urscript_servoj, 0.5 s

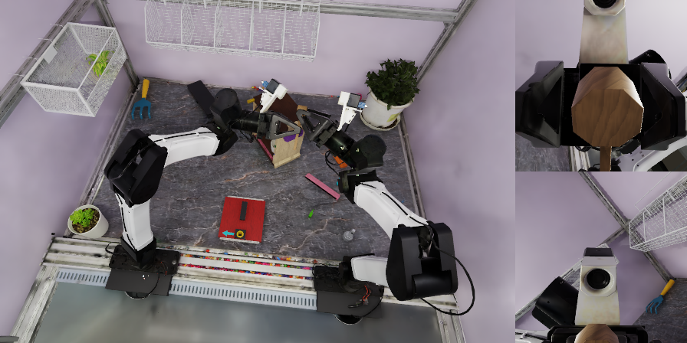R joints 13 74 38 58 -45 58, 332 -112 352, 51 82 26, 73 -25 -63, 52. L joints -35 109 74 50 66 -54, 304 -98 318, -21 -97 12, -73 24 64, 4. Camera -160 -30 888, 50 3 -87, 10 -100 2
servoj([0.2221, 1.2932, 0.6646, 1.0136, -0.7804, 1.0039]) # right
rq_move(107) # right
servoj([-0.6151, 1.9036, 1.2872, 0.8797, 1.1546, -0.9386]) # left
rq_move(244) # left

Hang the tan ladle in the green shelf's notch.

servoj([0.2192, 1.2889, 0.6592, 1.0274, -0.7814, 1.0085]) # right
rq_move(106) # right
servoj([-0.6151, 1.9036, 1.2872, 0.8816, 1.1546, -0.9386]) # left
rq_move(255) # left
